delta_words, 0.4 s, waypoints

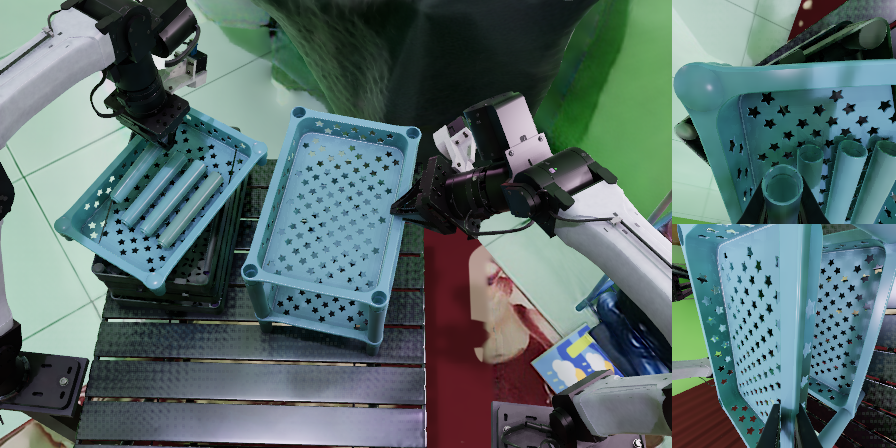R 89 777 435, -70 69 18, 67 73 -15, 11. L -252 837 585, 2 100 -1, 83 -2 -55, 20. Camera 988, 0 88 47, 100 0 0

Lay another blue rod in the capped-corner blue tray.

R right 13 down 25 near 10 tipnear 5 cw 1 tipright 4 close 11 L left 12 down 30 near 10 tipnear 6 ccw 2 tipleft 5 close 20
